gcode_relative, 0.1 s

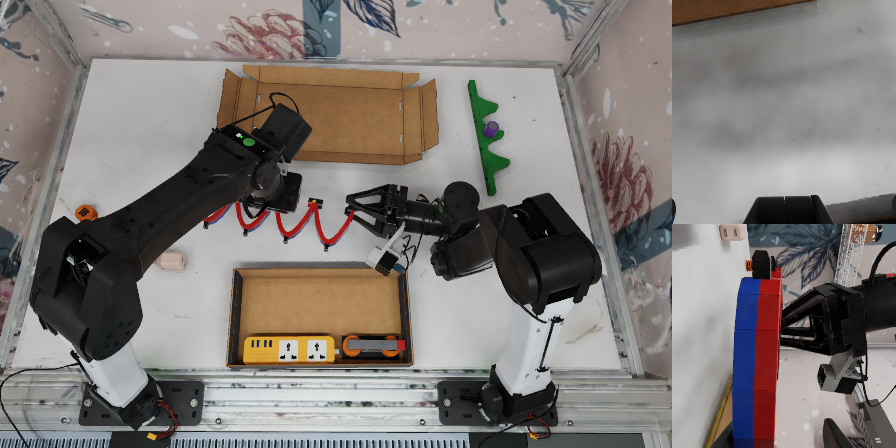R 327 -51 114, 17 98 0, 0 0 100, 48. L 345 86 105, 25 -4 -97, -19 -98 -1, 26. Camera -12 -4 847, 38 -2 -92, 0 -100 2

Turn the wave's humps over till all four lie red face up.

T1 G91 G1 X0.0 Y0.0 Z0.0 A0.0 B0.0 C0.0 S50.0
T2 G91 G1 X0.0 Y0.0 Z0.0 A-0.1 B-0.1 C0.1 S0.0
